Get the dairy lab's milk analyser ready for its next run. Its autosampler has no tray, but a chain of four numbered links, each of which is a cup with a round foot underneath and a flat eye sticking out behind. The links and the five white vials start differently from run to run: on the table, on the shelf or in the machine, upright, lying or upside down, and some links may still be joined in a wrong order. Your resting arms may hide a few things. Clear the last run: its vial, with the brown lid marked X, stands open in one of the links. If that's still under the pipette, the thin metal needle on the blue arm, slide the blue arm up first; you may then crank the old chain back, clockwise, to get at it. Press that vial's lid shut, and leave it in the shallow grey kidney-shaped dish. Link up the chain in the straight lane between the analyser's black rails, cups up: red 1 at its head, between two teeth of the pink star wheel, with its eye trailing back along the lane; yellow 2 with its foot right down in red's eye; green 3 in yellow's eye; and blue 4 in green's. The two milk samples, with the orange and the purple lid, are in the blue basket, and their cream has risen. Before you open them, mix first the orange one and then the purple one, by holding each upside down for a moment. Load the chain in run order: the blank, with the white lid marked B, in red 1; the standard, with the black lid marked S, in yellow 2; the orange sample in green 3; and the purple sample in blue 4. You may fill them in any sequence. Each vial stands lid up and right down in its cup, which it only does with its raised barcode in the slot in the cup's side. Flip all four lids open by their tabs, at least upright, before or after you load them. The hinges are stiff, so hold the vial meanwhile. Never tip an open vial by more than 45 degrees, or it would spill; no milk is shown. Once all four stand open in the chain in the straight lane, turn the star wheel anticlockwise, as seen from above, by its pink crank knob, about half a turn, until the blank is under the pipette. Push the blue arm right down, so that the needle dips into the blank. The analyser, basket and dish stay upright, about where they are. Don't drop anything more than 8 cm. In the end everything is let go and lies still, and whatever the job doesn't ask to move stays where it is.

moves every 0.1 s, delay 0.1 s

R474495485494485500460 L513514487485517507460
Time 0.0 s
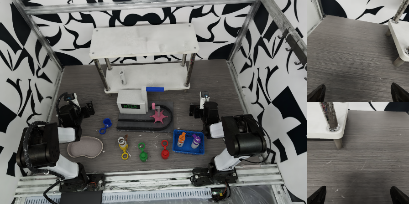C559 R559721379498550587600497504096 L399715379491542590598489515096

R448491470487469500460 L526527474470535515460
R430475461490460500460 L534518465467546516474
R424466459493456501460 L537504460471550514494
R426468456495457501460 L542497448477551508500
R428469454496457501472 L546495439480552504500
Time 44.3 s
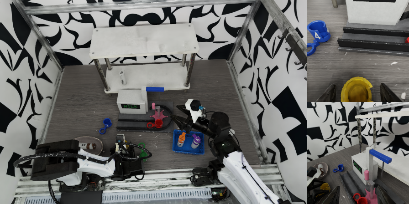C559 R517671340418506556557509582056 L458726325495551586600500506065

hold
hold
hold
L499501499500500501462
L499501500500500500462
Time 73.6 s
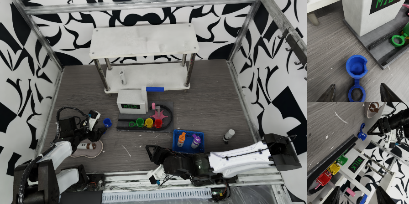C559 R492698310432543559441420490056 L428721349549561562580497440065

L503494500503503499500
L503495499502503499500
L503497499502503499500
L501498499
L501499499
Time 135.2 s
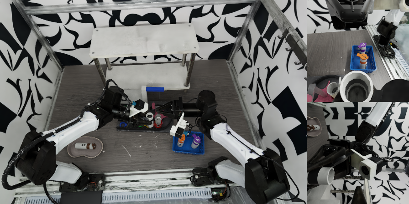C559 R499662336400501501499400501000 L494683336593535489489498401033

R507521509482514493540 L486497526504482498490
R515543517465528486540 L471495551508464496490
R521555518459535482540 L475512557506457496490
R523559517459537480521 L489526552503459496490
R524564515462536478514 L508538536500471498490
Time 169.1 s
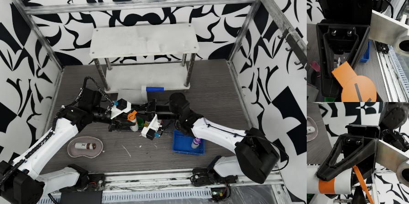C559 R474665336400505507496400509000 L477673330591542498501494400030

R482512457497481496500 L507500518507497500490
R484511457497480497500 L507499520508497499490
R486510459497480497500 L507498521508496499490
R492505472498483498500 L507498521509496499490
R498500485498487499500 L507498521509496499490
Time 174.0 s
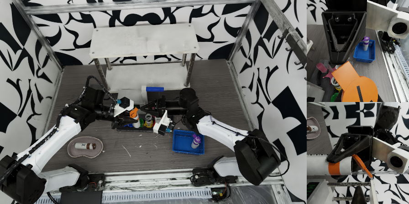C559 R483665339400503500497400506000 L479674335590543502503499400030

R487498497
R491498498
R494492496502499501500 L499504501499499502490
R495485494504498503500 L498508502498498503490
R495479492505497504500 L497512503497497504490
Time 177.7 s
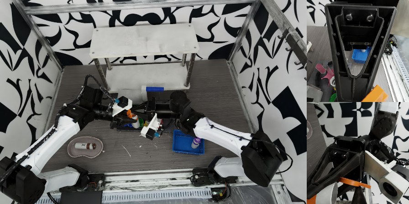C559 R474658334400503506498400504000 L478672334591541501502497400030

R491510483498492498500 L502503503503499501490
R491510482498492498500 L503503504503499501490
R491510482498491498500 L503503504503499501490
R491510482498491498500 L503504504504499501490
R491510482498491498500 L503504504504499501490
R491510482498491498500 L503503504503500501490
R491510482498491498500 L503503504503500501490
R490512479498491498500 L504502505504500501490
R489513477498491498500 L504502507504499501490
R488514474498491498500 L505501508504499501490
R487516472498491498500 L505500509504499501490
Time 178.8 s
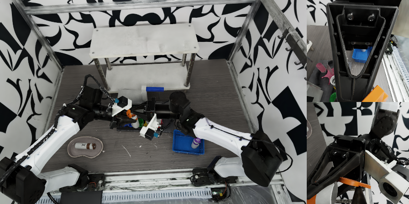C559 R473658335400503508498400504000 L478673334591542501503496400030

R487516471498490498500 L506499508504500501490
R487517468498489498500 L507498509505500500490
R487518465498488498500 L508497510505500500490
R486518463498486498500 L509496511506500499490
R486518462498485498500 L509495512506500499490
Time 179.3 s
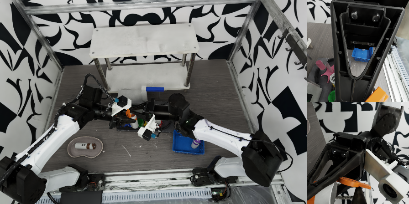C559 R473659335401502513498400504000 L477673334590543500503494400030

R486518461497484498500 L510494511507500499490
R486518460497483498500 L510494511507501499490
R486518460497482497500 L510494510508501499490
R487518460497482497500 L510494510508500498490
R486518459497481497500 L510494510508500498490
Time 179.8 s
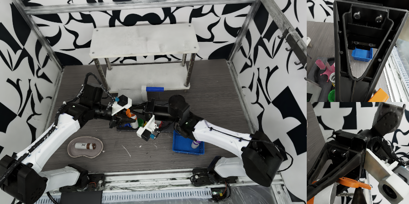C559 R473659336401501516499400503000 L477673335590544500504493400030

R486518459497481497500 L510494510508500498490
R486518459497481497500 L510494510508500498490
R486518459497481497500 L509494510508500498490
R494520468497481497500 L509494507508500498490
R503521478497482497500 L508494505508500498490
R510523486496482497500 L508494503508500498490
R516525496496484496500 L505494501507500498490
R528529500496488496500 L502491501506499499490
R538532503495492495500 L501488498505499499490
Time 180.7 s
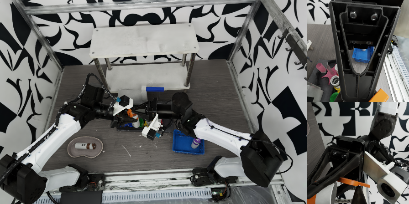C559 R476658335400499505501400502000 L479673335590544501503496400030

R543533501486495495500 L501483495505500499490
R542528493478494497500 L501478493505501498490
R530525488464494498540 L501475492505501498490
R520526487452493498540 L501477492505501498490
R511527488443494498540 L501479491504501499490
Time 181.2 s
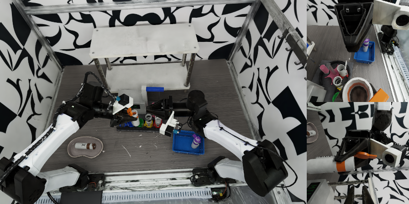C559 R490661336400499501501401517027 L479669335590544503504499400030

R508527490438495498517 L500479491503501499490
R505527492435496498510 L500479491503501499490
R502527494434497498500 L500479490503501499490
R496530497434497498500 L500483491503501499490
R491535500433497497500 L500487493503501499490
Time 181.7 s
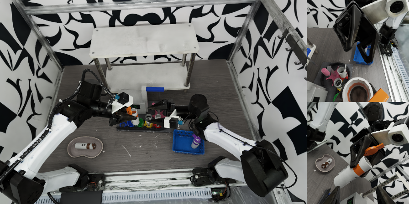C559 R491663331400496494498431572055 L479664333589545503504500400030

R486537500433497498500 L500491495503500499490
R483536501434498498500 L500492495503500499490
R490528503451500498500 L500492495503501498490
R497521504468502498500 L500491495503501498490
R503515505482503498500 L500493496503501498490
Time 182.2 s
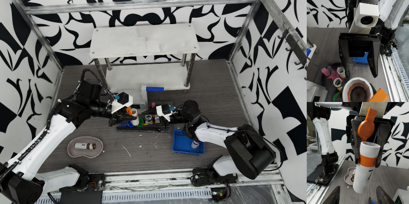C559 R485670330401494489490487599055 L479663332589545504504500400030

R503517504487503497500 L501495497
R503521504489503496500 L501497499
R502522504490503495500
R502520504492503496500
R501514504495502497500
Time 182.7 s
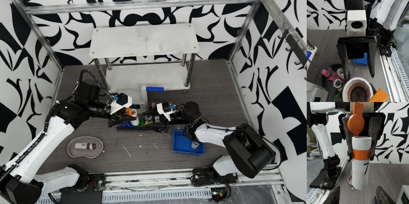C559 R485671330401492492492500600055 L479661331590544504503502400030

R501509503497501498500
R501504502
hold
hold
hold
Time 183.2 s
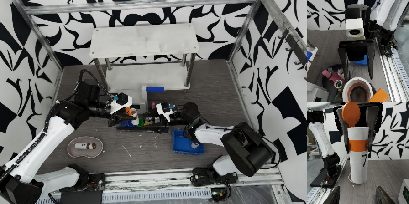C559 R485674330400494493493504600055 L479661331590544504503503400030

hold
hold
R489497501501501499500
R477494502501502497500
R471492502501501498500
R470491501
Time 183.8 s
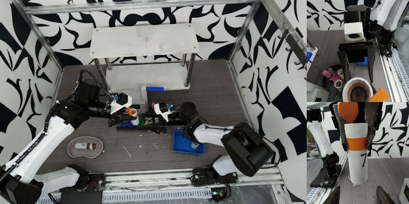C559 R484675331400496494493505600055 L479661331590544504503503400030

R477495502
R482497501501501500500
R489493502
R493491502503500502500
R495491501503500502500
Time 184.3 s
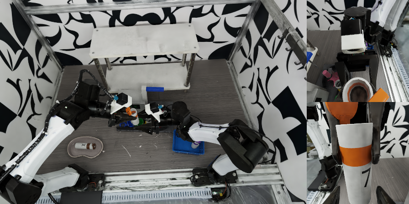C559 R476675330400498493493507600055 L479661331590544504503503400030

R495491501503500502500
R495491501503500502500
R495491501503500502500
R496492500503500502500
R498495499
R499498499
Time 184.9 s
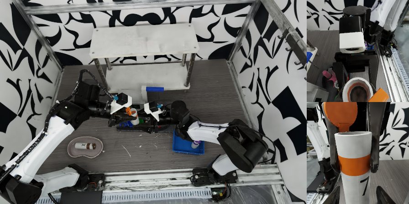C559 R475673330400497493493505600055 L479661331590544504503503400030

hold
hold
hold
hold
hold
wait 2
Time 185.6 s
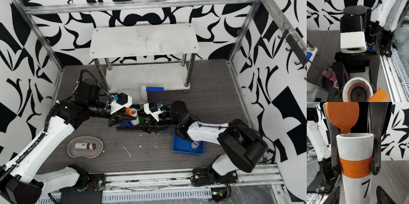C559 R475673330400497493493504600055 L479661331590544504503503400030

hold
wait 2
R500499500
R499497500
R499497500499499499463
R499498500499500499463
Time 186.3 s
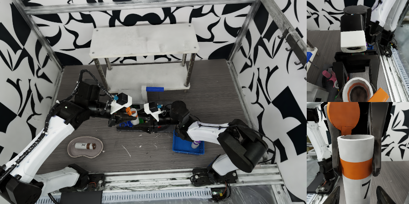C559 R474672330400496493493503600047 L479661331590544504503503400030

R500500500499500499479
R500500501499500499490
R500500501499500499490
R500500501499500499490
L500501499499500500519
L500500499499500500519
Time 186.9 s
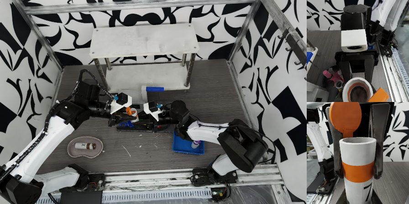C559 R474672330400496493493503600030 L479661332590544504503503400031

L500501500499500500514
hold
R501497500
R501496500
R501496500 L500502500499505498500
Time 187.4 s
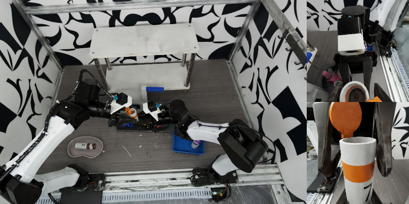C559 R474673330400498493493505600030 L479661331590543504503503400047

R501496500 L500503499498510496500
R501496500 L501504498497515494500
R501496500 L499502497498517493500
R501497499 L499500494499519492500
R501497499 L498499491499519491500
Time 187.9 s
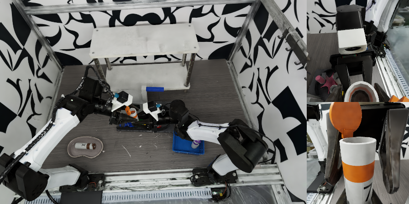C559 R474672330400498493493505600030 L480663332592539490491498400047

L498498490500517492500
L497499490499513493500
L496497491500509495500
R500502500 L496497492500505496500
R500502500 L496497494500503498500
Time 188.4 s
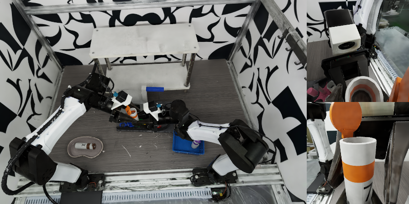C559 R474671330400496493492503600030 L481663331591532475474498403047

R500502500 L496498496
R500502500 L497498497
R500502500 L498499498
R500502500
R500502500
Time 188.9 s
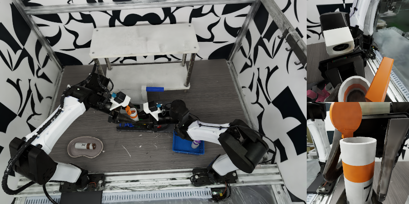C559 R474671330400496493492503600030 L480663330591531473472499404047

R500502500
R500502499
R500502499
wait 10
L498501503
L497501505
L497500504500500500470
L498499500500501499470
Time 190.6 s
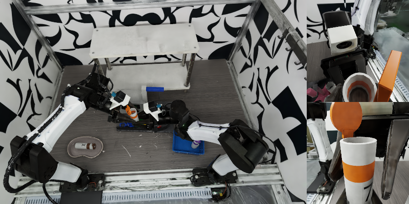C559 R474672330400497493493504600030 L480663331591531473473497404041

L499498498501501499483
L499498498502501499486
L499498498502501499486
L499498498502501499486
R499500498500499500518 L499498498
R499500498500499500518 L500497499
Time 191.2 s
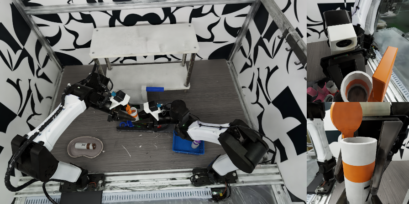C559 R474672331400497494494503600031 L479664331591531473473497404032

R500500499500500500513 L500497499
L500497499
L500498499
L500498499
R513504500502499499500 L500498499
R526507498504498498500 L500498500
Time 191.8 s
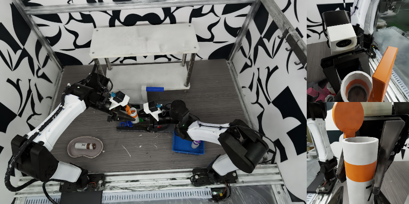C559 R474672330400497493493503600046 L479663331591531473472499404032

R534504499514500498500 L500498500
R535499501524503498500
R526489496538503498500 L502502504500497500490
R519485494548503498500 L505506508501494500490
R513484495555503497460 L505510508501493500490
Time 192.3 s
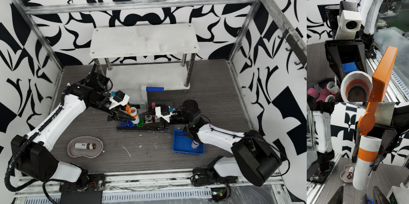C559 R486669329400497495496477597046 L479663332592530474473499404032

R510485499557504497460 L505514507501492501490
R506485505559504496475 L505516508501492502490
R504483509561505497500 L505518509501492503490
R501483514561505497500 L506518508502492503490
R499484517560505496500 L506518508502492504490
